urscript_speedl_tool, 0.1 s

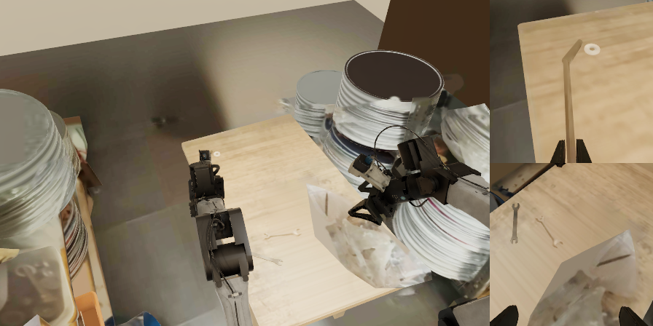R 282 754 625, -62 71 33, 46 -1 89, 84. L -109 920 838, -4 51 86, 100 -2 6, 11. Camera 933, 0 71 71, 100 -1 0

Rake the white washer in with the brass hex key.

speedl(in_tool([0.000, 0.000, 0.000, 0.00, 0.00, 0.00]), a=5) # right
rq_move(22) # right
speedl(in_tool([-0.002, 0.002, -0.002, 0.02, 0.03, 0.01]), a=5) # left
rq_move(230) # left
